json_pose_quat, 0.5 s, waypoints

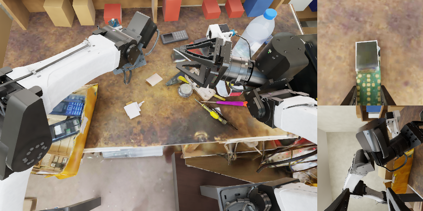R 331 -116 234, 35 94 -1, -2 -1 -100, 57. L 469 27 42, 51 10 -86, 26 -96 4, 37. Camera 86 -17 590, 36 -8 -93, -11 -99 4
{"right": {"position": [0.331, -0.116, 0.234], "rotation": [0.693, -0.700, 0.131, -0.117], "gripper": 0.057}, "left": {"position": [0.469, 0.027, 0.042], "rotation": [0.017, -0.954, -0.131, -0.268], "gripper": 0.037}}

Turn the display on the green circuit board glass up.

{"right": {"position": [0.331, -0.117, 0.234], "rotation": [0.693, -0.699, 0.132, -0.118], "gripper": 0.058}, "left": {"position": [0.465, 0.034, 0.030], "rotation": [0.040, -0.956, -0.126, -0.261], "gripper": 0.034}}
